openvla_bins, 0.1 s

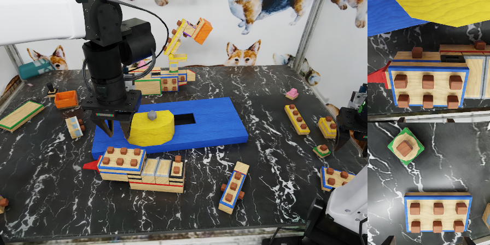R 386 61 543, 1 72 69, 94 22 -25, 55. L -140 20 512, -1 77 64, 100 6 -6, 33. Camera 505, 0 -74 -67

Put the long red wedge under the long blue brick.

128 128 128 128 128 128 156 128 128 128 128 128 128 93
